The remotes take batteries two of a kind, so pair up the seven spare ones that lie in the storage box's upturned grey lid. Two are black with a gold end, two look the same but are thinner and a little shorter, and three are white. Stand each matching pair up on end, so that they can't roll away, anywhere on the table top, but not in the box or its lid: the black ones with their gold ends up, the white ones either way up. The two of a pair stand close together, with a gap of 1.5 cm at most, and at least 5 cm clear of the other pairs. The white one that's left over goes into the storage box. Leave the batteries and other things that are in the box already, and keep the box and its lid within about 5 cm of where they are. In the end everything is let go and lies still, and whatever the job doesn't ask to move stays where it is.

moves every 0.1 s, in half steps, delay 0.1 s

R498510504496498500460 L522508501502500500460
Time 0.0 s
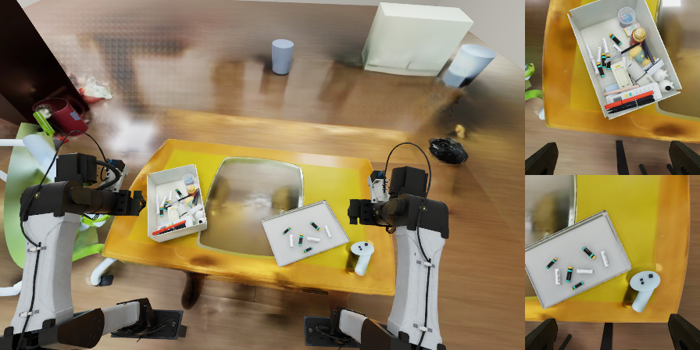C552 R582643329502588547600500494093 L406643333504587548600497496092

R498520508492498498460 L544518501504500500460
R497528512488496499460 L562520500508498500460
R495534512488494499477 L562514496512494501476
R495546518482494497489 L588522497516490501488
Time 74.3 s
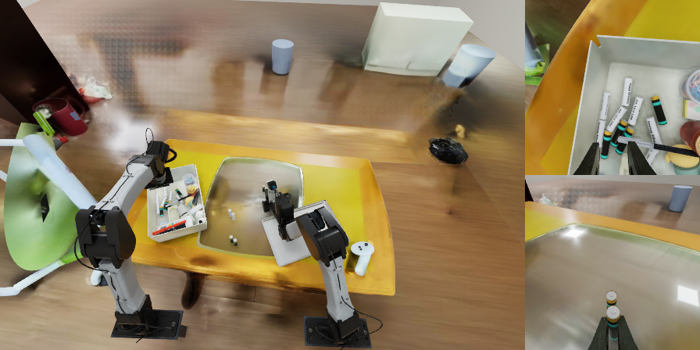C552 R511705392464524590592496538010 L401683381465587535587516546025

hold
R496502498
R496502498
R496502498
R496502498
R496502498
R496502498
R496502498
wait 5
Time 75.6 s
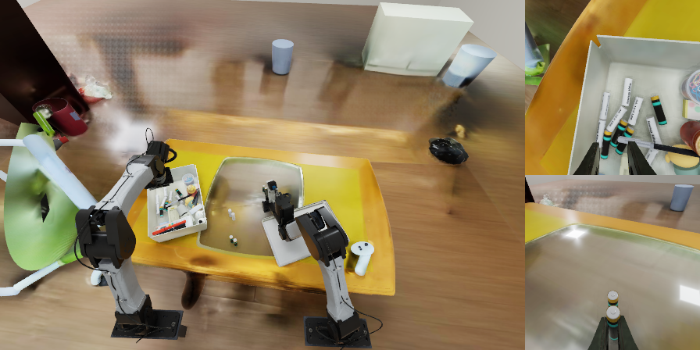C552 R511705392463524590592498539010 L401683381465587535587516546025

hold
hold
hold
R500506504
R500520508
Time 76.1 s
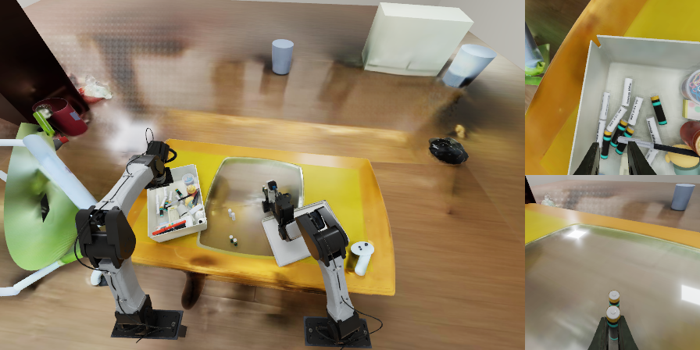C552 R510705392463524590592498539010 L401683381465587535587516546025

R499526510
R497514510
R495504510
R496502506
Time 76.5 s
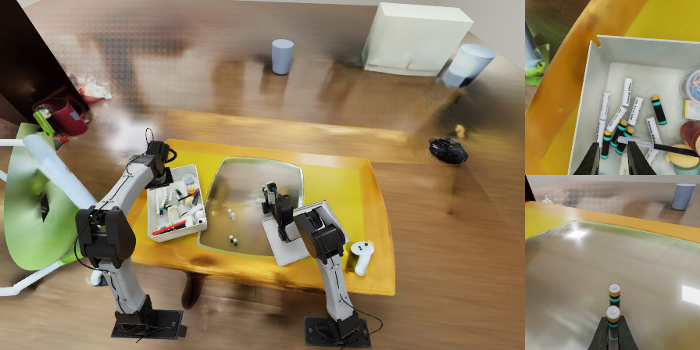C552 R510708392462523590592499539010 L401683381465587535587516546025

R496502506
R498502506
R498502506
R496502506
R496504506
R498502506
R498502506
R496502506
R496502506
R496504506
R498502506
R498502506
R498502506
R496502506
R496502506
R496502506
R498502506
R498502506
R498502504
R498502502
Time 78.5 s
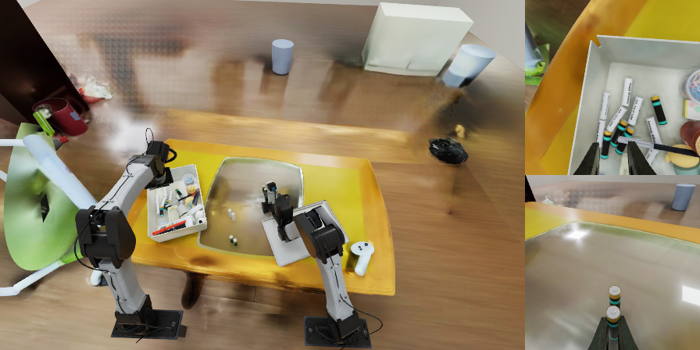C552 R510708393462523590592499539010 L401683381465587535587516546025

hold
R500502504
R500502502
R498502502498500498540
R498502502498500498540
R500500504500500500531
R500492506502500500507
R498490504
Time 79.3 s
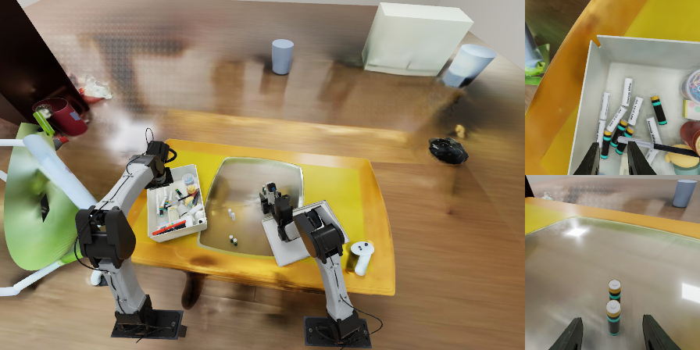C552 R510710392462525589592499539054 L401683381465587535587516546025

R498488506
R498488506
R498488504
R498470502
R500450498
R502428496
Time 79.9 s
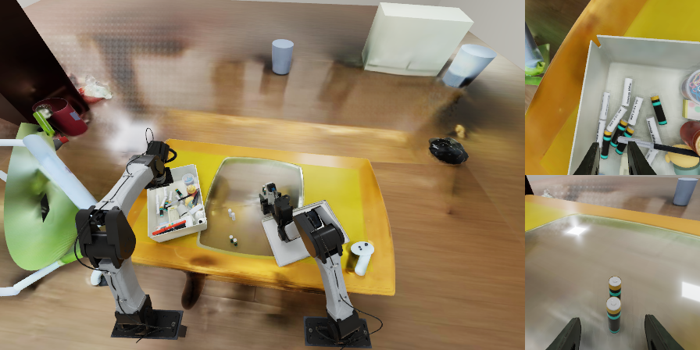C552 R510712392463529588592499539054 L401683381465587535587516546025

R504396496510500503500
R507370488512500505500
R511364479512500505500
R514382467510500503500
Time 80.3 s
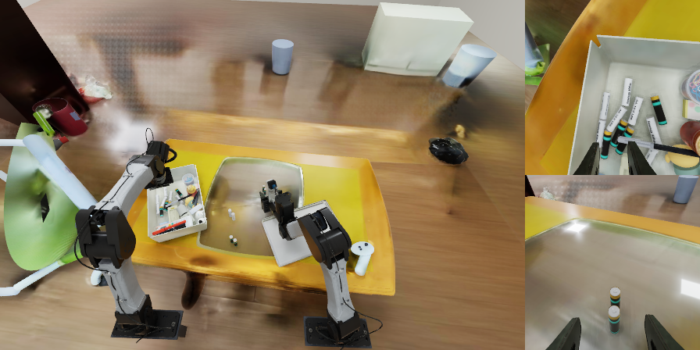C552 R511701390463528588592499539054 L401683381465587535587516546025

R518402461510500503500
R518430461506500502500
R516448463
R512454471506500502500
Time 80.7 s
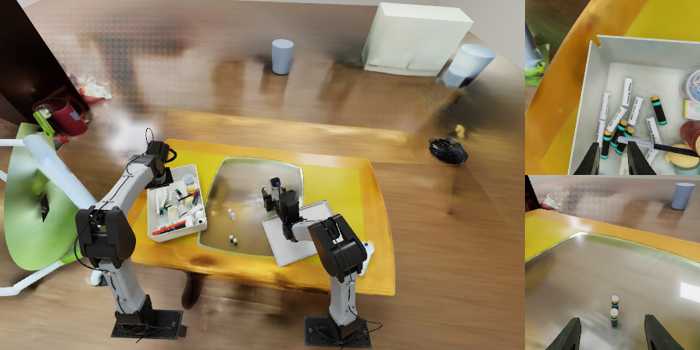C552 R513692385462527589592499539054 L401683381465587535587516546025

R511456477506500502500
R507460486506500502500
R505460490508500504500
R504462492508500504500
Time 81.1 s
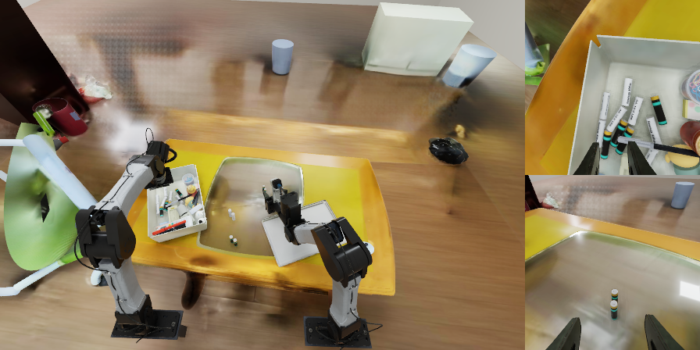C552 R514692383462528588592499539054 L401683381465587535587516546025

R504462492508500502500
R504460494508500504500
R504458496508500504500
R504458496508500504500
R504458496508500504500
R504458496508502504500
R504458496508502504500
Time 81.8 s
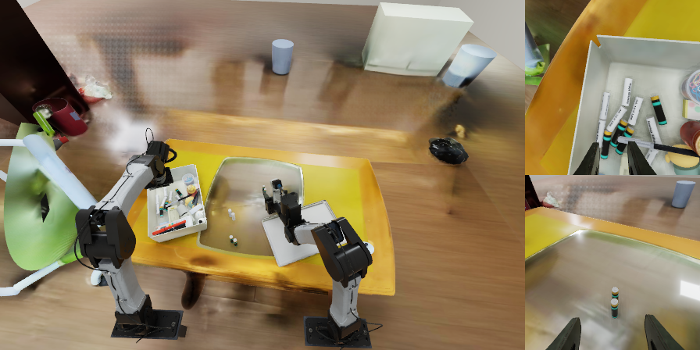C552 R514691382462527588592499540054 L401683381465587535587516546025

R504466496506502502500
R504474496
R504478496
R504478496
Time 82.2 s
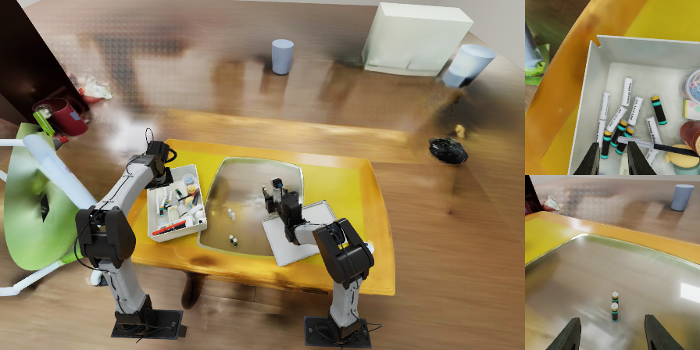C552 R514689382462526589592499540054 L401683381465587535587516546025

R506478498
R506476498
R506478496
R504476496
R504476496
R506476498
R506478498
R504478496
R504478496
R504478496
R506478498
R506478498
R504478498
R504478496
R504478496
R506478496
R504478498
R504478498
R504478498
R506478498
R504478498
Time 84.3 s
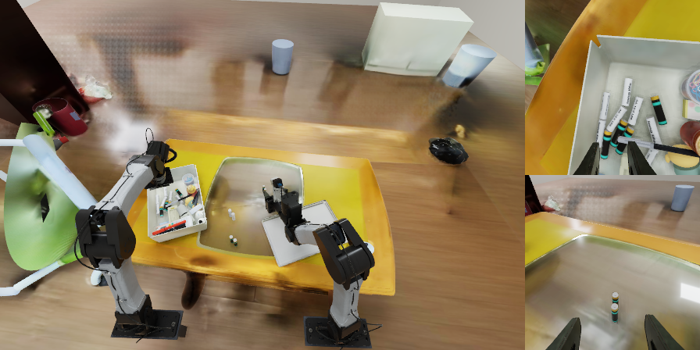C552 R514689382462526589592499540054 L401683381465587535587516546025

done
